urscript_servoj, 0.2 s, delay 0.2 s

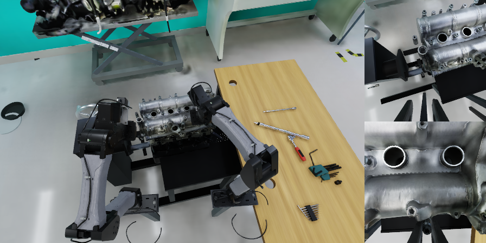R joints 27 87 85 -65 9 17, 320 -94 214, 41 4 -91, 13 -99 2, 12. L joints -9 61 89 -80 0 -1, 231 199 328, 59 -8 -80, -13 -99 0, 26. Camera -148 4 981, 51 -2 -86, -7 -100 -2
servoj([0.4719, 1.5153, 1.4764, -1.1281, 0.1638, 0.3027]) # right
rq_move(221) # right
servoj([-0.1509, 1.0708, 1.5546, -1.3994, 0.0008, -0.0180]) # left
rq_move(183) # left

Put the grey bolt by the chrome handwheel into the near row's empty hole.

servoj([0.4717, 1.5178, 1.4776, -1.1366, 0.1593, 0.3045]) # right
rq_move(179) # right
rq_move(181) # left
